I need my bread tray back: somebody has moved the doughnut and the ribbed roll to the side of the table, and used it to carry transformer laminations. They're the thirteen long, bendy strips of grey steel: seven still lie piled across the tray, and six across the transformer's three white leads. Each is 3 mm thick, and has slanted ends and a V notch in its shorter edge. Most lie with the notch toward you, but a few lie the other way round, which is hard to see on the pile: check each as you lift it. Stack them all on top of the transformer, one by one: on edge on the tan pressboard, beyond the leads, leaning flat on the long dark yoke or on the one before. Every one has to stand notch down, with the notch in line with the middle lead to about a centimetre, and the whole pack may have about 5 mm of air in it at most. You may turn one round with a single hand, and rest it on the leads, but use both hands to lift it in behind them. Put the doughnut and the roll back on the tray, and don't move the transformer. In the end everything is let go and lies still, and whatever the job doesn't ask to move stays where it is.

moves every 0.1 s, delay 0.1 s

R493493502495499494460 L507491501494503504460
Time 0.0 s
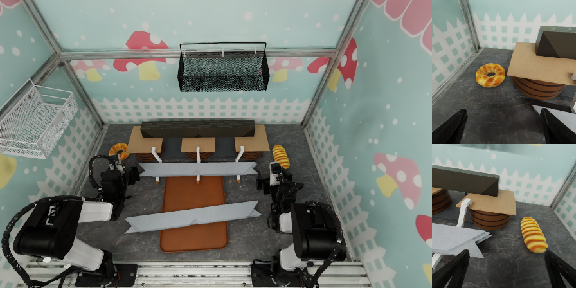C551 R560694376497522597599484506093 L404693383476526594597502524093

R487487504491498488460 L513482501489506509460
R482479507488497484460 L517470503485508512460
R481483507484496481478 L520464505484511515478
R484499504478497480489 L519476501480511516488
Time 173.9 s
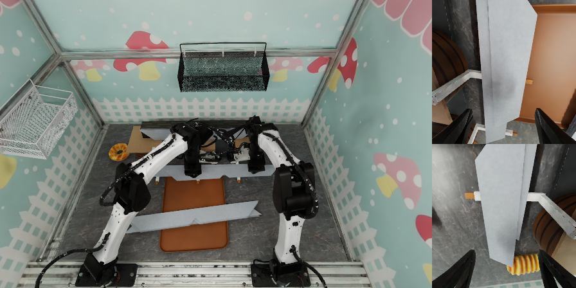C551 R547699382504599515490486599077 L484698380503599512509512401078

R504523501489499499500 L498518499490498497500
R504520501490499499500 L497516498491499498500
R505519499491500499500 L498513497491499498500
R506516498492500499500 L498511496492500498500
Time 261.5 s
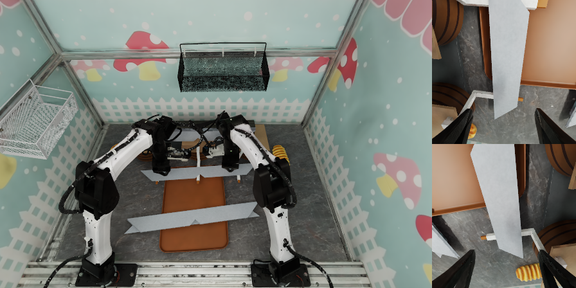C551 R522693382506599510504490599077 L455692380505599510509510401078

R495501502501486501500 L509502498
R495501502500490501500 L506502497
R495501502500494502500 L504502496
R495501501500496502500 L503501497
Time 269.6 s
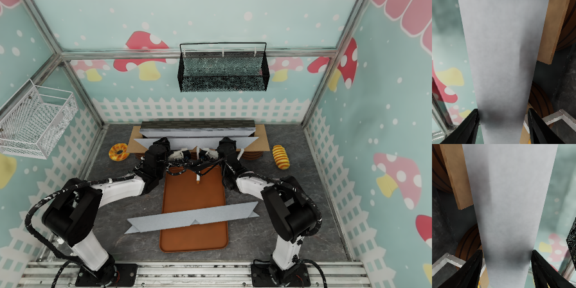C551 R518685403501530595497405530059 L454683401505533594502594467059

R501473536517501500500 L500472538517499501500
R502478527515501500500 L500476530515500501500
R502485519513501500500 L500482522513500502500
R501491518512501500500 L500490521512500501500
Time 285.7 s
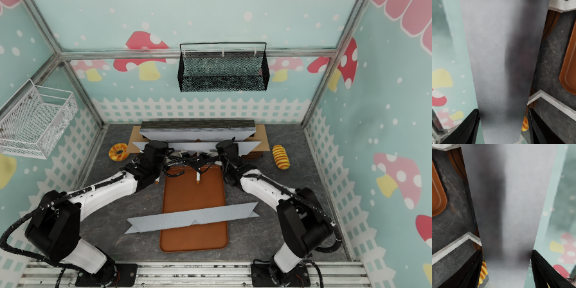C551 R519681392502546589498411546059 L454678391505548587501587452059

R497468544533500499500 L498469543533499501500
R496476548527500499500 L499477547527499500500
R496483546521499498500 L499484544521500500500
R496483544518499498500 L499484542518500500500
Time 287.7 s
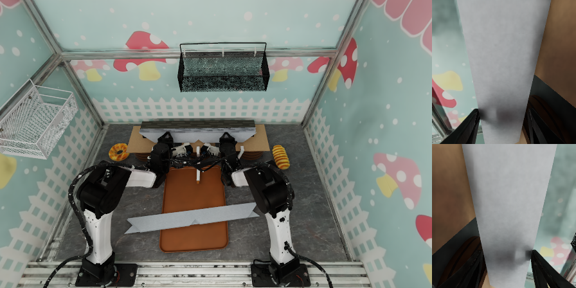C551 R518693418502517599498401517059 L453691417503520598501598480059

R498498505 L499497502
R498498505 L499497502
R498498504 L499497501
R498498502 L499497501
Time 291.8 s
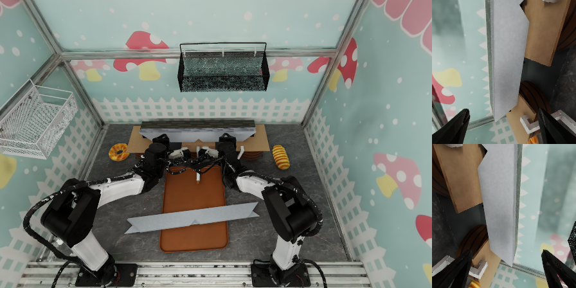C551 R517684401500534594500406534086 L454682399506538592504592462086

R505513460479498495500 L496511455480496502500
R502503458481497496500 L496502452483495501500
R500503457481496497500 L494501451483494501500
R499506457481495496500 L494503450483493501500
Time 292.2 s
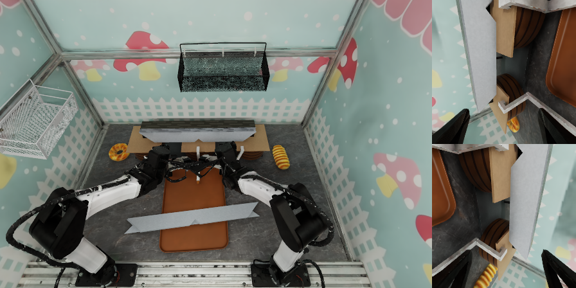C551 R517688391500551586497414551086 L455686387503555584504583445086

R499504457481494496500 L493502449482493501500
R500502456481494496500 L493500449483492501500
R500501456481494497500 L492499450483492501500
R501502454480495496500 L491501449482493500500
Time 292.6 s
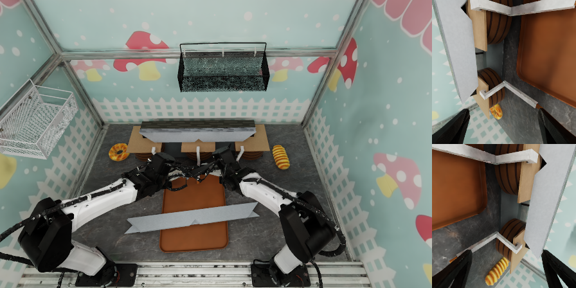C551 R516690379497565576492424565086 L455687373501568573508573432086

R502504451479496496500 L490502447481494500500
R503504455481496495500 L490502452483495500500
R505506452479497495500 L493503450481497500500
R507507449477498494500 L494504448478499499500
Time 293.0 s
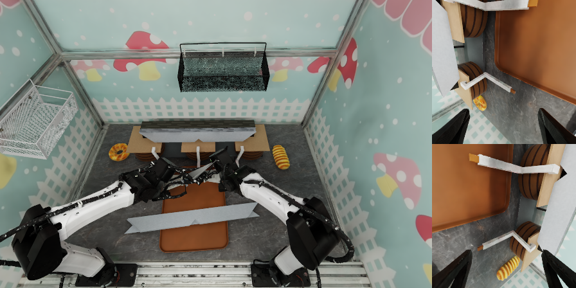C551 R515691368495577564489436576086 L455689360498579561513561422086

R507504456480499495500 L494503457482499500500
R508506453479499495500 L494505454480500499500
R510508449477499494500 L495507451478500499500
R510507457480499495500 L496504460482501499500
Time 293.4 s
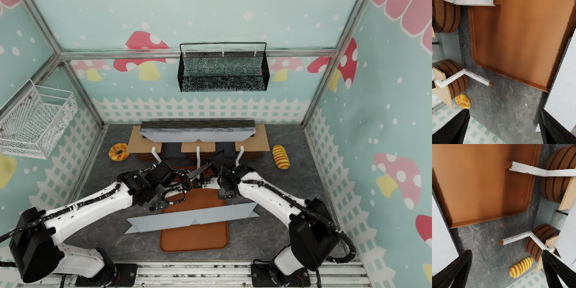C551 R514693358497587550487450586086 L455691349499589546515546412086

R509508457480499495500 L496504461482501499500
R510508458480499494500 L496504463483501499500
R509509458480498494500 L496504463483501499500
R509508465484498494500 L496502470487502500500
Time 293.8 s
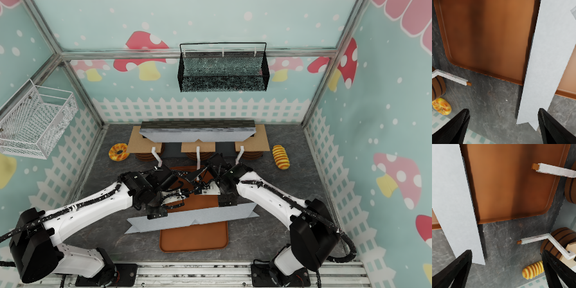C551 R515694349498593536487464592086 L455694340502595531517530406086

R510509468485499494500 L495501474488502500500
R510508470485499494500 L495501476489502501500
R510508471485498494500 L495502476489502501500
R510506473487498495500 L494502478490502501500
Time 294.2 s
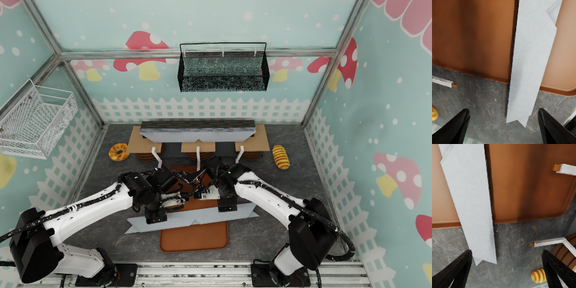C551 R515696343499596527487473595086 L455695335504597522518521404086

R509505474488497495500 L494502479490502502500
R509504475488497495500 L494503479490502502500
R509505475488497495500 L493503479490502502500
R510505475488498495500 L493504480491502503500
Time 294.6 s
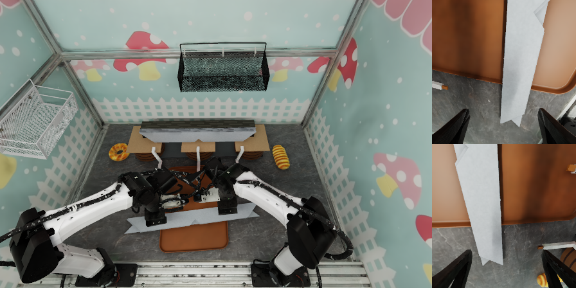C551 R515697340499598521487479597086 L456696332506598517518516403086

R509503478490498495500 L492503482492502503500
R509502480491498495500 L491503484493502504500
R509502482492497495500 L491503486494502504500
R509501483493497495500 L491503487494502504500
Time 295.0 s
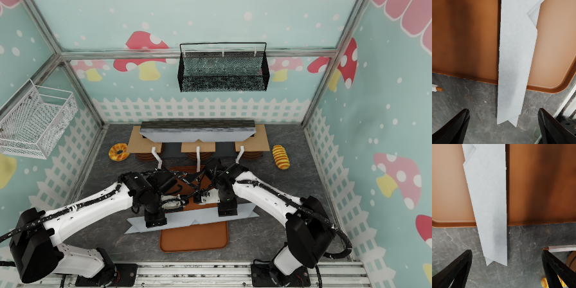C551 R515698338500598518487482598086 L456696331507599514518513403086

R509501484493497495500 L491503487495502504500
R510500484493497495500 L491503487495502504500
R509500486494498495500 L492502489496502504500
R508500489495498496500 L493502491497502503500
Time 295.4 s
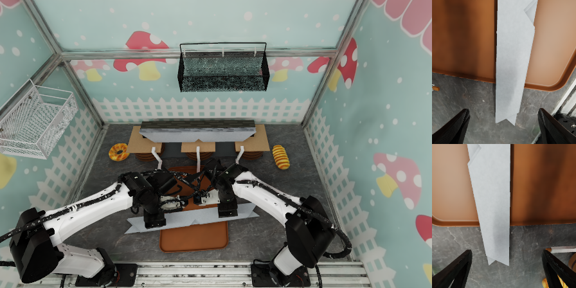C551 R515698337501599516487485598086 L455696329506599512518511402086

R506500492497498497500 L495502494498502502500
R504501496 L497501496
R502500498
hold
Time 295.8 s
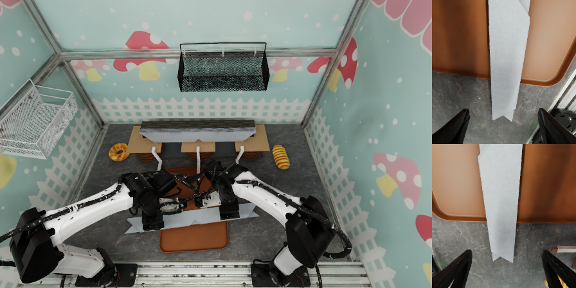C551 R517698334503599512485488598086 L454697327503600509517509402086

hold
hold
hold
hold
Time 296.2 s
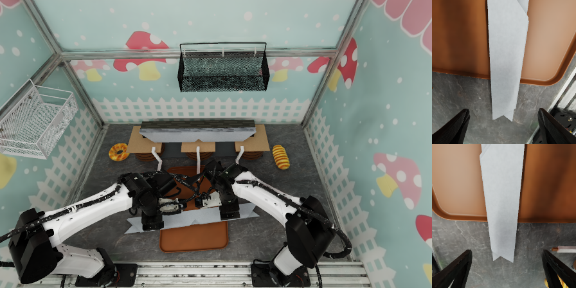C551 R517698334503599512484489598086 L454697327503599509516509402086

hold
R501514502497501500492 L500514502497500500491
R502526502495501500492 L500526502495500499491
R503529501494501499495 L500528503494499499495
R504531500494500499500 L501528505495499499500
R503527501495501500500 L504524507496499498500
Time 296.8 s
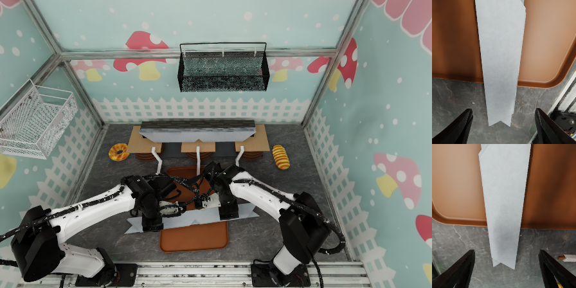C551 R517703334504600508483493598078 L453702326503600505515504401078

R503525502495501500500 L503523506496500498500
R504523501495501500500 L503521506496500498500
R504520500496501500500 L502518506497499498500
R504516499497501500500 L502514505
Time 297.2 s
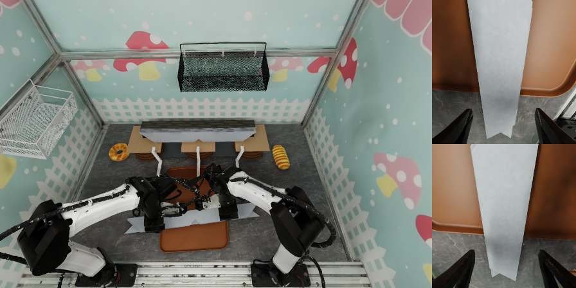C551 R517709335504600505483496599078 L453708327504600501515500401078

R504515498 L502513504
R504515498 L501513503
R505516498 L500514503
R505517498 L500514503
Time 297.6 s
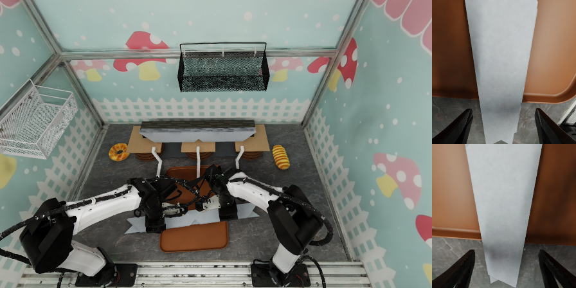C551 R517712335504600504483497599078 L453711327506600501515500401078

R505514498 L500511503
R505511498 L500508503
R505508498 L500506503
R505508497 L500506503
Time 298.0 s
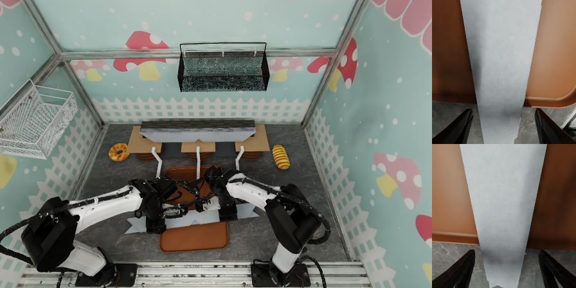C551 R517714335504600504483497599078 L453713327506600501515500401078

R505507497 L499506502
R503504498 L499505502
L500502501
hold
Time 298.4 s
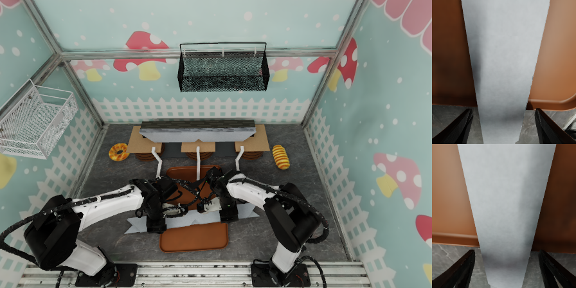C551 R518715335504600502484498599078 L453714328506600500516499401078

hold
hold
L500501500
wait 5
R501500500500500500476 L500500500500500500476
R500500500500500500476 L500500500500500501476
R500500500500500500488 L500500500500500501487
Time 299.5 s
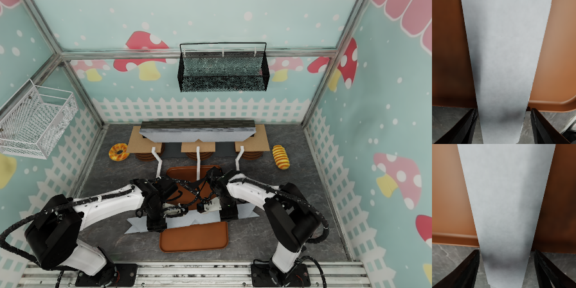C551 R518715335504600502484499599063 L453714328506600500516499401063

R500500500500500500495 L499500500500500501495
R500500500500500500495 L500500500500500500495
R500500500500500500495 L500500500500500500495
R500500500500500500505 L500500500500500501505
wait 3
R500493500 L500493500
R500486500502500500500 L500486500502500501500
R501472501509500501500 L500472502509500502500
R502458502517500502500 L499459503517500503500
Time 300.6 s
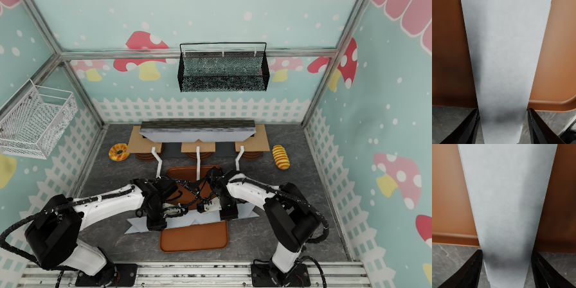C551 R518715334504600502484498599059 L453714328505600500516499401059

R502446511524501503500 L498447512524500503500
R503445517526502503500 L497442521526501504500
R502449530526503502500 L496443535527501505500
R501450539527503501500 L495445544527501506500
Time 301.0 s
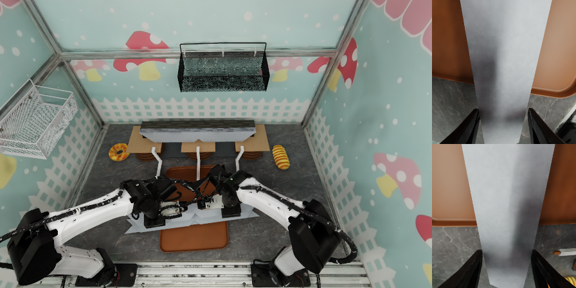C551 R519702336500598521486479597059 L454701330505598519515518403059

R499450547529503501500 L494448552529501506500
R498450551530503502500 L494449557530502505500
R498455552529502503500 L496455558529503504500
R499459553528502502500 L497458559528503503500
